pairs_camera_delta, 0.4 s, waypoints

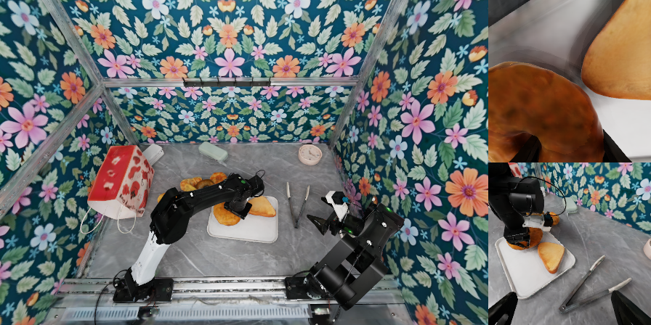R 262 163 731, -67 -28 68, 70 -55 46, 92. L -33 219 902, -10 55 83, 87 46 -20, 54. Camera 884, 0 -63 -77

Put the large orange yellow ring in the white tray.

R: position x=+0 y=+0 z=+0 rotation rx=+0.3 ry=+0.4 rz=-0.3 grip=-1 | L: position x=-1 y=+17 z=+2 rotation rx=-1.8 ry=-0.8 rz=+0.2 grip=+22
